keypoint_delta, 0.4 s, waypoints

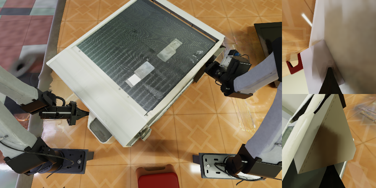R 338 625 399, -15 54 83, 81 55 -21, 0. L -269 678 156, 79 60 11, 20 -42 88, 0. Camera 887, -1 93 36, 100 1 0

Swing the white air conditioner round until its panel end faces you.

R524483513502494504502494504 L521481491506488508510488508
